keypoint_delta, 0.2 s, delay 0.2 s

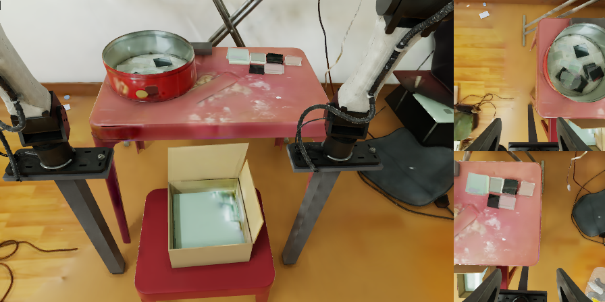R 287 220 747, -5 91 41, 100 1 10, 59. L -392 212 697, -2 89 45, 100 -2 9, 59. Camera 516, 3 72 69, 100 -4 0

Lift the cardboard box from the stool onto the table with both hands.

R460519458494504478481503500 L539520468488500505498499496
